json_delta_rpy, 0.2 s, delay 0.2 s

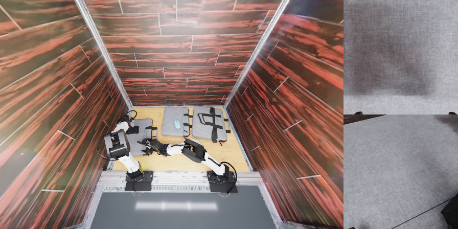R 220 302 43, 29 85 -45, 95 -32 -1, 81. L 354 428 68, 29 3 -96, 6 -100 -1, 71. Camera -118 52 907, 63 1 -78, 1 -100 -1

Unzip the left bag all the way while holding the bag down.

{"right": {"position": {"x": 0.0, "y": -0.4, "z": -1.7}, "rotation": {"roll": 1.5, "pitch": -0.6, "yaw": 0.0}, "grip": 0.86}, "left": {"position": {"x": -2.5, "y": -20.4, "z": -2.4}, "rotation": {"roll": -0.4, "pitch": 1.3, "yaw": -11.9}, "grip": 0.32}}
